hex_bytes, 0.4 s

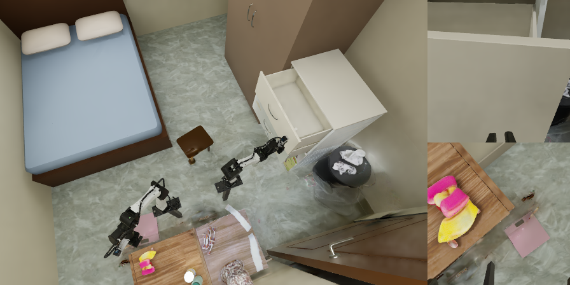R -484 1373 -29, -19 85 -49, -94 -2 33, 94. L 506 1414 622, 84 20 51, 52 0 -85, 7. Camera 1778, 0 92 40, 100 0 0

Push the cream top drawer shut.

8008008008008008000004E28A99A77A2786808FFF
